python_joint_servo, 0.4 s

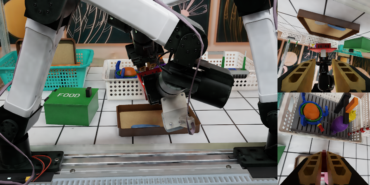R joints 57 109 90 -54 32 39, 309 -10 137, 58 -11 -81, 13 -97 22, 9. L joints -100 114 86 -80 -58 56, 85 -37 144, 86 1 -51, -13 97 -20, 35. Camera -572 51 403, 93 -4 -37, -4 -100 0
right.servo_j([0.991, 1.901, 1.566, -0.949, 0.564, 0.689])
right.gripper.move(0.009)
left.servo_j([-1.741, 1.984, 1.498, -1.388, -1.011, 0.981])
left.gripper.move(0.035)

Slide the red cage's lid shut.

right.gripper.move(0.000)
left.servo_j([-1.693, 1.960, 1.429, -1.248, -1.022, 1.065])
left.gripper.move(0.034)
